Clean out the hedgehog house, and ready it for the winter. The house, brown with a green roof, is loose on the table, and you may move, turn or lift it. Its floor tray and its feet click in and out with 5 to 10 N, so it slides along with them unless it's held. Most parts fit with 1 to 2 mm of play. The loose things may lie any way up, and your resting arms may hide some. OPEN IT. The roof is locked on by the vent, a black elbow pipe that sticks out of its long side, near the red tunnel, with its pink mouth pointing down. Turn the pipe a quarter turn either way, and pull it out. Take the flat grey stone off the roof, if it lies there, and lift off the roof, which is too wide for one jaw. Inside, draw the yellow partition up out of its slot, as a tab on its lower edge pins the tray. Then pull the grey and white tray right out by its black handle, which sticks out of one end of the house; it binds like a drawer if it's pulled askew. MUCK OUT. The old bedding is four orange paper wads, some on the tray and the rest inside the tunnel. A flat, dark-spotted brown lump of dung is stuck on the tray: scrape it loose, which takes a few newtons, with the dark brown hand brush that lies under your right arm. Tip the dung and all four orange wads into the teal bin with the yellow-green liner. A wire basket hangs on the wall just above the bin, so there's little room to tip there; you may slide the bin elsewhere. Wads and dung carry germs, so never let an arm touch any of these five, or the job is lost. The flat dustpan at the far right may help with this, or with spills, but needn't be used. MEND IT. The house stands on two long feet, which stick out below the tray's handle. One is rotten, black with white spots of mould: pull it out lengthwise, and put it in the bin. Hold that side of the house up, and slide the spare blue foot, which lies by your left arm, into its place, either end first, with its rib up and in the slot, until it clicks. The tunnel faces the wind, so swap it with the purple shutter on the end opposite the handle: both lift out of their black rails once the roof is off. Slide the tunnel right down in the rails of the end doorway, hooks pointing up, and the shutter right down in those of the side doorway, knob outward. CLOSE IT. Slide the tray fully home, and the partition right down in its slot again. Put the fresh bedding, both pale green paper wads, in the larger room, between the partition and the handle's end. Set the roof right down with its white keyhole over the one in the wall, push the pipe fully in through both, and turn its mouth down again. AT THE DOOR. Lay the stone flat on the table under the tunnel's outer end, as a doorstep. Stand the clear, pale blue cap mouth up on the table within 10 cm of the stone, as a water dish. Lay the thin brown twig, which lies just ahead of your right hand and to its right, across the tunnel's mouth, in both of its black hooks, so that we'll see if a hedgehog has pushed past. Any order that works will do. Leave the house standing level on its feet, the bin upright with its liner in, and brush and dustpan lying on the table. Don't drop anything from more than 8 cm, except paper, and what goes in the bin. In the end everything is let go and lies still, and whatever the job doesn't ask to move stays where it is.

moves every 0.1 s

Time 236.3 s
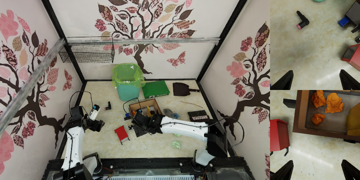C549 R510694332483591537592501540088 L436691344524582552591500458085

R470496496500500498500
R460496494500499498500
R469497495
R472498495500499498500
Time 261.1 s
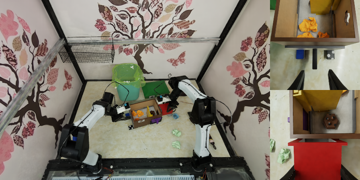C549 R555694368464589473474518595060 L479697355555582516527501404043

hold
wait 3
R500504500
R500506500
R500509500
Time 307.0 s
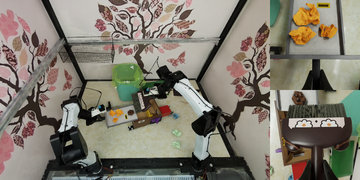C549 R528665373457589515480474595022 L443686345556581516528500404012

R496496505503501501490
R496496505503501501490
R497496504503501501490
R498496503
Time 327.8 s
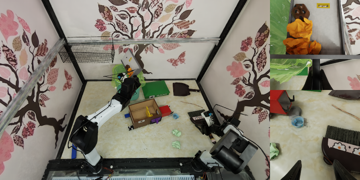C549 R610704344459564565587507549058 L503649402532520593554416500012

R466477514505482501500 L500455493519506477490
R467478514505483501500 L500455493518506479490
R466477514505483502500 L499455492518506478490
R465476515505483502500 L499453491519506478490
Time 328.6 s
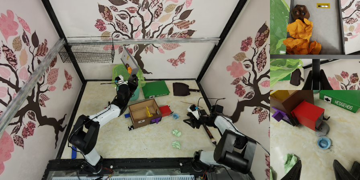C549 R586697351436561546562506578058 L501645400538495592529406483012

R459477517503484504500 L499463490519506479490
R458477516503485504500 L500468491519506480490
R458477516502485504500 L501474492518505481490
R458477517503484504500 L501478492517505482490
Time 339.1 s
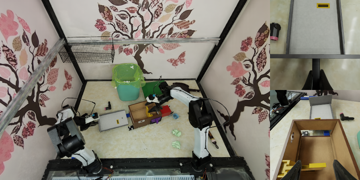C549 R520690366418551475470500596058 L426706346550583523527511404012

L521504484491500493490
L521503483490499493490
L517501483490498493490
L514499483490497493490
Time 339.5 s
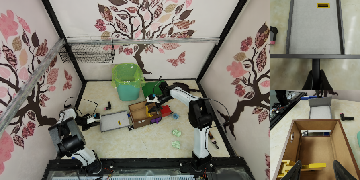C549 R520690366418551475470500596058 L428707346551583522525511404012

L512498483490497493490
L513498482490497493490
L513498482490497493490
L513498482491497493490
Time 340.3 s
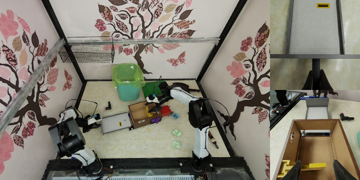C549 R520690366418551475470500596058 L431708342554582516527501404012

L502497499
L501498501
L500498502
L500498503
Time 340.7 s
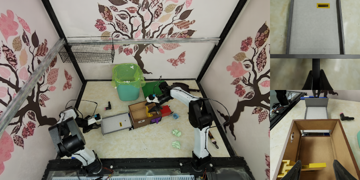C549 R520690366418551475470500596058 L431707341555582515528500404012

L500498502
L500499502
L500499502
hold
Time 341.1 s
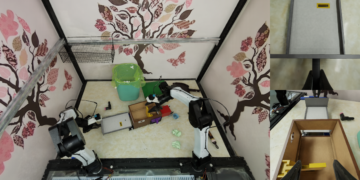C549 R520690366418551475470500596058 L432707341556582516527500404012

hold
hold
R500499500500500500460
R500500500500500500460
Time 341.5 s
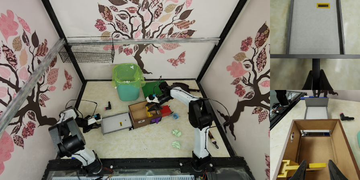C549 R520690366418551475470500596034 L432707341556581516527501404012

R500499500500500500460
R500500500500500500475
R500500500500500500475
R500500500500500500475
R499494499499500501490
R497488498498500503490
R498482498498500503490
R498475498498500502490
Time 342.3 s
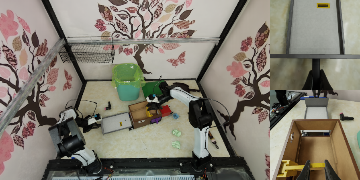C549 R520689366418551475470500596026 L432707341556582516527501404012

R499473499499500501490
R500474500500500500490
R500480500
R500484500
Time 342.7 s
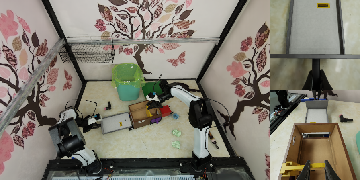C549 R520686367418551474470501596026 L432707342555582516527501404012

R500487500
R500487500
R500489500
R500491500
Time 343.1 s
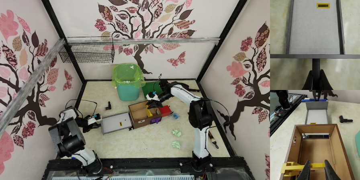C549 R520684367418551474470501595026 L432707342555582516527501404012

R500493500
R500494500
R500494500
R500495500
R500495500
R500495500
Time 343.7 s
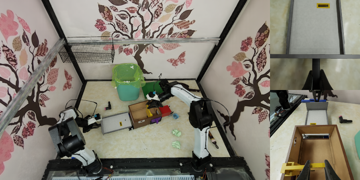C549 R520683366418551474470501595026 L432707342555582516527501404012

R500497500
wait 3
L501501498499499500490
L503502497
L505502496499498500490
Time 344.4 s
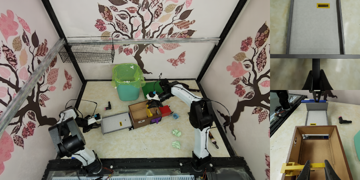C549 R520683366418551474470500595026 L432707342555582517527502404012

L507503494498497500490
L509505492497496499490
L510506491497497499490
L508505493497497499490
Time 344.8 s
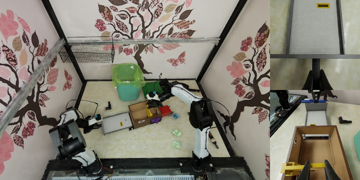C549 R520683366418551474470500595026 L433707341554582518529502404012

L506504495498498499490
L504503497
L504504496
L504504496
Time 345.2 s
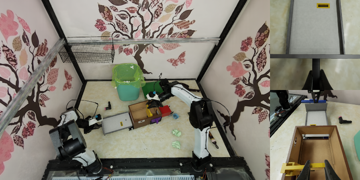C549 R520683366418551474470500595026 L433707340554582518530502405012

L504504496
L504503497
L503501498
hold
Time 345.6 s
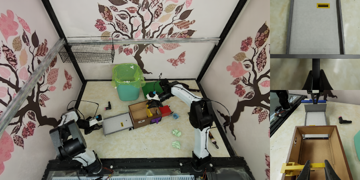C549 R520683366418551474470500595026 L434708340555582517531500405012

hold
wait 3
L501499499
L502497499
L502497499
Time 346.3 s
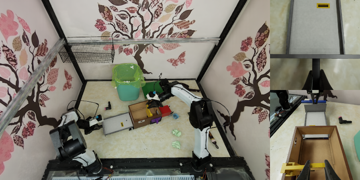C549 R520683366418551474470500595026 L434708339554582518531500405012

L502498499
L504499499
L506500500
L507500501
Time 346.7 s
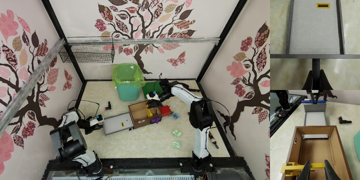C549 R520683366418551474470500596026 L435707340554582518530501405012

L507500502
L506500501
L506501501
R498501499 L504500500
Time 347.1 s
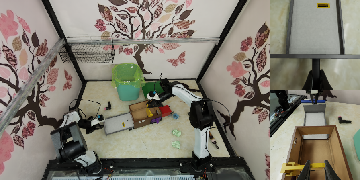C549 R521683367418551475471501596026 L437707340554582518530501405012

R498501499 L502500500498499500490
R498501499
R498501499
R498501499 L500499500499499501490
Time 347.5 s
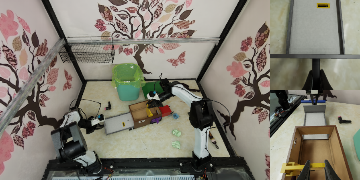C549 R521683367418551475471501596026 L437708340554582517531500405012

R498501499 L499499499499499502490
R498501499
hold
hold
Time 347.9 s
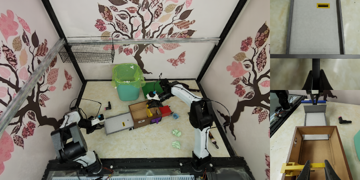C549 R520683366418551474470500596026 L437707340553583517531500405012

hold
hold
L503502501500501500490
L506503503501502499490
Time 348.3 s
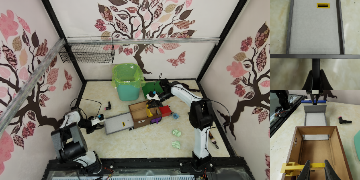C549 R520683366418551474470500596026 L437707340553583517532499405012

L509504505
L510505506502502497490
L512506506502502497490
L513506507502502496490
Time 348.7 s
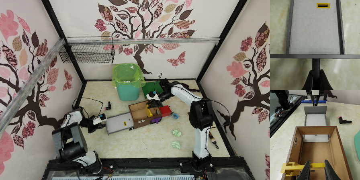C549 R520683366418551474470501596026 L440708342553583517531500405012

L521506509502502496490
L527505511502501496490
L534505512501501496490
L537503513502501497490
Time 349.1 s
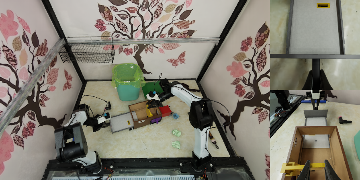C549 R520683366418551474470501596026 L448709344555582517530500404012

L537502513
L537501512
L535501512502500498504
L533500512
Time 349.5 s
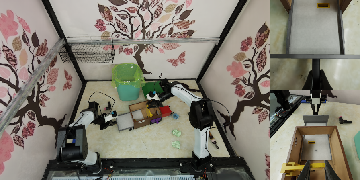C549 R520683366418551474470501596026 L459709347556581517530499405012

L532500512
L531500512
L531500512
L532500512
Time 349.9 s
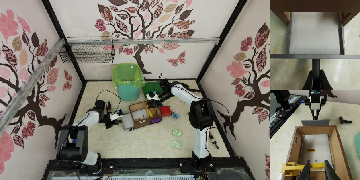C549 R520683366418551474470501596026 L468709350555582517531499405012

L533500513
L533501514
L532500515502502498500
L530500514502502498500
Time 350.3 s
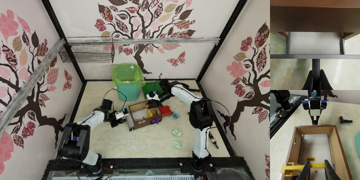C549 R520683366418551474471502596026 L476710352555582517531499405012

R497498500501499502490 L528495515504503496500
R495495498500499503490 L527491516507504494500
R492493497500498505490 L527487517509505492500
R490491495499498506490 L530483519510507490500
